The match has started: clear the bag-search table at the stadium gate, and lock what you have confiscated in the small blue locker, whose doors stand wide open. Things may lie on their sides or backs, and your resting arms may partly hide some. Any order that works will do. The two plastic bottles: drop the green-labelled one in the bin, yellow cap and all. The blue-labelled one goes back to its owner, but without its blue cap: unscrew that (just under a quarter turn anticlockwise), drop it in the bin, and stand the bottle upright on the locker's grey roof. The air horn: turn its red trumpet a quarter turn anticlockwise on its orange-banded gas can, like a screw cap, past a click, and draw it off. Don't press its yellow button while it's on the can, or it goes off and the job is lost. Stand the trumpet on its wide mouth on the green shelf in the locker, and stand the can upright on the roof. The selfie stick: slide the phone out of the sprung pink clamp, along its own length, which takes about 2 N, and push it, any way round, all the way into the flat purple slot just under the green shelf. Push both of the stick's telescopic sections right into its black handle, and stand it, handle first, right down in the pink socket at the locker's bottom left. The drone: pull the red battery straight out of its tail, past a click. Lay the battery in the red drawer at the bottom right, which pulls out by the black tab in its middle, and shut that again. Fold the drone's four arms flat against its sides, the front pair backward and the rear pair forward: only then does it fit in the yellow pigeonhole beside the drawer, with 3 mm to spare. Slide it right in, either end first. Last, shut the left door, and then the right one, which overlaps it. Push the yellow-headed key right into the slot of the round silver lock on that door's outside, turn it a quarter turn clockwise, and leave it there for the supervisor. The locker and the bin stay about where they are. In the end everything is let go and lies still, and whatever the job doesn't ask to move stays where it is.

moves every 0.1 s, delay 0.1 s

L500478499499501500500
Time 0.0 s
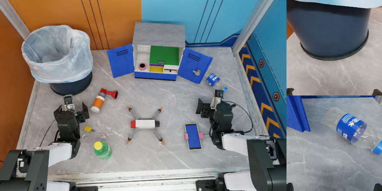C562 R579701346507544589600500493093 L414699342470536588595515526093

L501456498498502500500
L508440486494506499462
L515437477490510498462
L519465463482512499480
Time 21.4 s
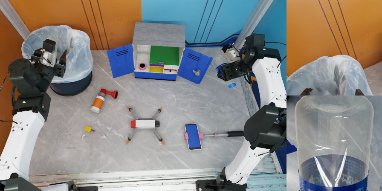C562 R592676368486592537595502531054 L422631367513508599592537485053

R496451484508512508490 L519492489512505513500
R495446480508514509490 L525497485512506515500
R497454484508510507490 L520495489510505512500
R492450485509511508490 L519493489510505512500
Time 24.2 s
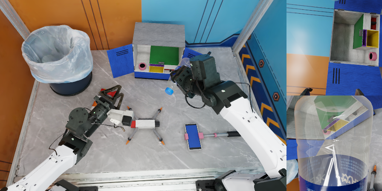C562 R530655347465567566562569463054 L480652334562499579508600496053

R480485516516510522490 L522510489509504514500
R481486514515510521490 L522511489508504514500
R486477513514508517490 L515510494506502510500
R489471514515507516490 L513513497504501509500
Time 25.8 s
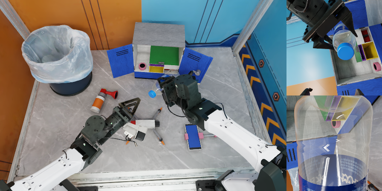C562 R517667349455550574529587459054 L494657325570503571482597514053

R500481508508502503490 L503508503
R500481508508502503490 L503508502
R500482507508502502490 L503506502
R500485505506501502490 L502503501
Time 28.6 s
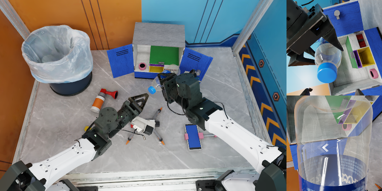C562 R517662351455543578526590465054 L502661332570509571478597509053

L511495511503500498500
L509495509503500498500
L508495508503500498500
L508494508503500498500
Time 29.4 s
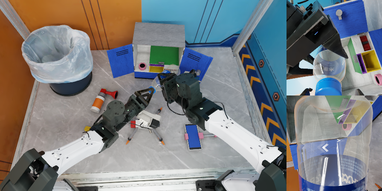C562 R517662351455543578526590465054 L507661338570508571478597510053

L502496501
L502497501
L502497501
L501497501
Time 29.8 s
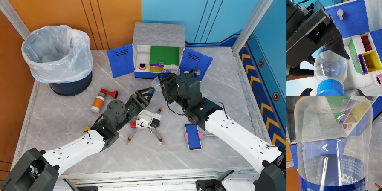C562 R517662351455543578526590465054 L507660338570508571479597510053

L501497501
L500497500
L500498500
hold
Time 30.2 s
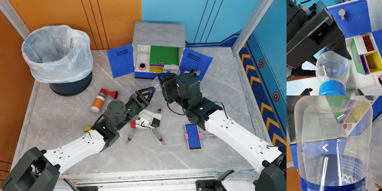C562 R517662351455543578526590465054 L508660338570506571480597511053

hold
hold
hold
L500501500500499500460
L500501500500499500460
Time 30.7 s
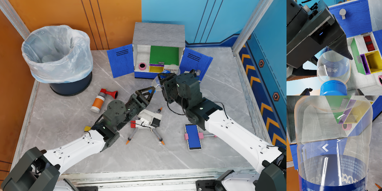C562 R517662351455543578526590465054 L508659338570506571480597512043

L500501500500500500467
L500500500500500500471
L500500499500500500471
L500500499500500500471
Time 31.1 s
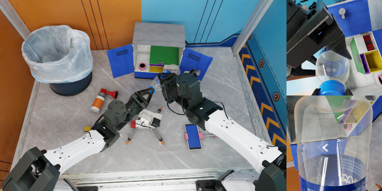C562 R517662351455543578526590465054 L508660338569506572480597511031

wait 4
R500501500500500500538
R500501500500500500538
R500501500500500500532
hold
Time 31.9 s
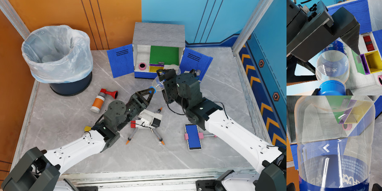C562 R517662351455543578526590465090 L508660338570506572480597511031

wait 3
R508495489
R515489479
R515489479
R522488483499497501500
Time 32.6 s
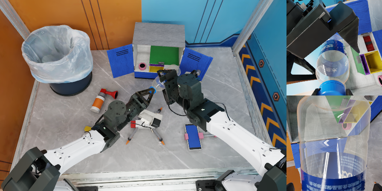C562 R518660348455543578525590465091 L508660338570506572480597511031

R525494491497494502500
R527501493495492501500
R521503492495490501500
R513501490496489501500
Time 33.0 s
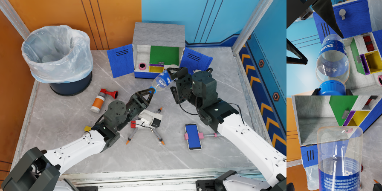C562 R527656348452542577523591465091 L508660338570506572480597511031

R509499491497490501500
R506497492499491501500
R505494493500492501500
R506492494500493501500
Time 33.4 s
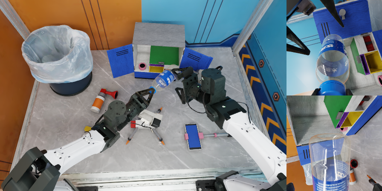C562 R531658348447545572525590463091 L508660338570506572480597511031

R507491495500493501500
R507490496500494501500
R503491496513485485500
R500494496526476469500
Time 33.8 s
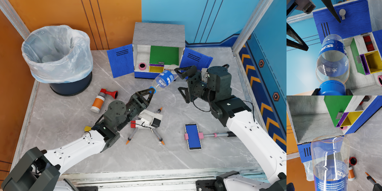C562 R534657348443544569526590464091 L508660338570506572480597511031

R499495496537469456500
R500495497542466450500
R501496497545465446500
R501496498547465445500
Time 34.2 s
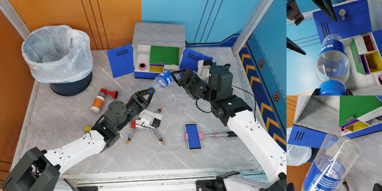C562 R534656348441544567563578505091 L508660338570506572480597511031

R501496498547464444500
R501496498547464444500
R501496498548464443500
R501496498548464443500
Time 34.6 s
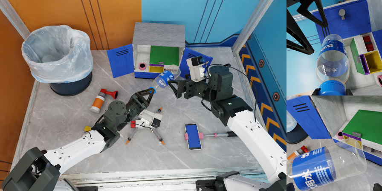C562 R533656348440544567579524556091 L508660338570506572480597511031

R501496498548464443500
R501496498547464444500
R501496498547464444500
R501495498547464444500
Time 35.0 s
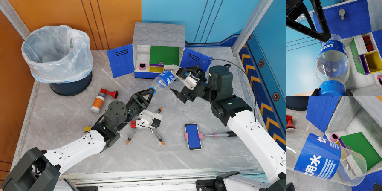C562 R533656348440545566549456575091 L508660338570506572480597511031

R501496498547464444500
R501496498547465444500
R501496498534474460500
R501496498521484476500
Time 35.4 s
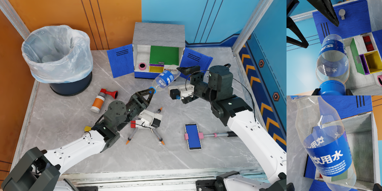C562 R533656348440546566491415551091 L508660338570506572480597511031

R501496498511492488500
R501496498505496495500
R501496498502498498500
R501496498
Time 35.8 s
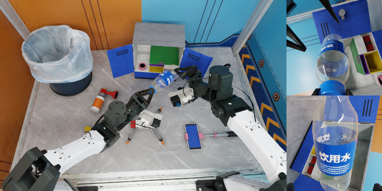C562 R533656348441546566473411537091 L508660338570506572480597511031

R501496498
R500496497
R500497497
R500498497
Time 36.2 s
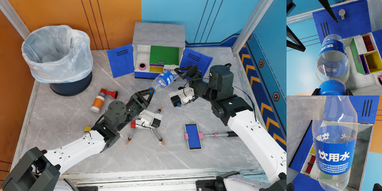C562 R533656348440546566472411536091 L508660338570506572480597511031

R500498498
R500498499
hold
hold
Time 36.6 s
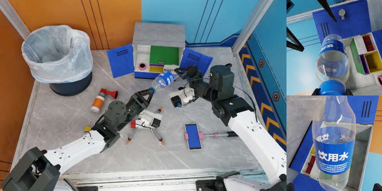C562 R533655347440546566472411537091 L508660338570506572480597511031

hold
hold
R492505507
R485509512
R482512516
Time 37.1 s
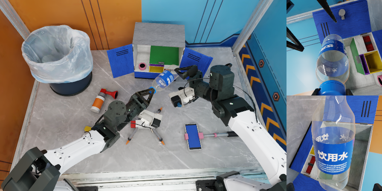C562 R533655347440546566473411537091 L508660338570506572480597511031

R484513516
R488512516
R490508516502502499500
R490507517503502499500
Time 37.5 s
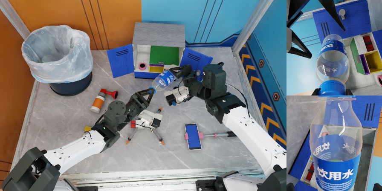C562 R529658350439547564473412538091 L508660338570506572480597511031

R491508516
R492508514
R492508514
R491508513
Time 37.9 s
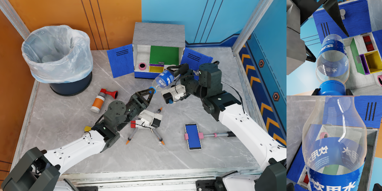C562 R527660353440546565473411538091 L508660338570506572480597511031

R491508513
R493507511
R495506509
R496504507
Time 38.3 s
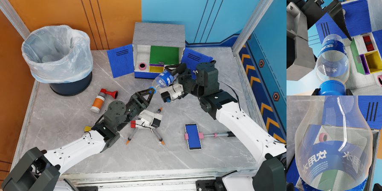C562 R525661354440546565473411537091 L508660338570506572480597511031

R496505507
R496505506
R496505506
R497505505
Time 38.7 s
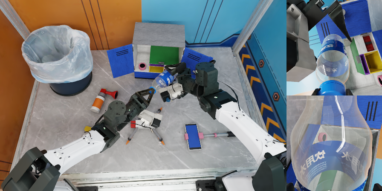C562 R525661355440546566473411537091 L508660338570506572480597511031

R499503504
R500500502
hold
hold
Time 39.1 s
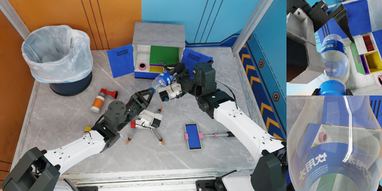C562 R524662356441546567472411537091 L508660338570506572480597511031

hold
R500500499500499500460
R500500499500499500460
R500500499500499500460
